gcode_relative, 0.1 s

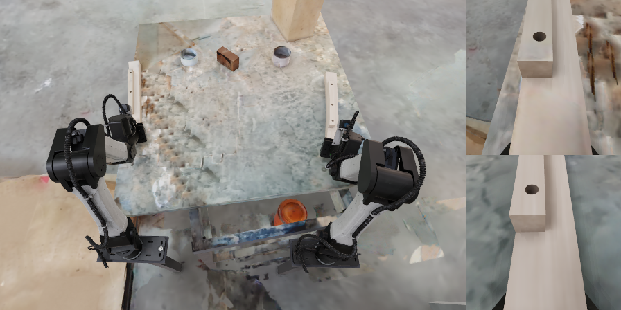R 406 -385 14, 82 -13 -56, -16 -99 0, 45. L 450 382 13, 81 17 -56, 20 -98 0, 45. Camera -110 -8 850, 47 0 -88, 2 -100 1

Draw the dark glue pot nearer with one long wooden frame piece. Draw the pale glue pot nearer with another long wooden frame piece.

T1 G91 G1 X0.1 Y-0.4 Z0.0 A0.0 B0.0 C0.0 S23.7
T2 G91 G1 X0.0 Y0.0 Z0.0 A0.0 B0.0 C0.0 S23.3
